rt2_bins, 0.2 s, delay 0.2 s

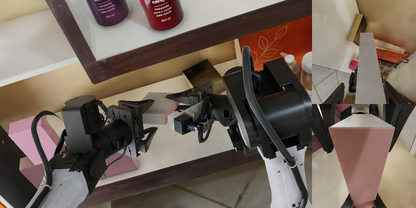R 343 5 148, 44 90 -4, 43 -17 89, 20. L 292 50 175, 69 -56 -45, 45 -16 88, 58. Camera -298 -117 850, 67 16 -73, -6 -96 -27

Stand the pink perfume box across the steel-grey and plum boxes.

0 123 133 132 128 127 138 255 113 154 141 153 125 139 90
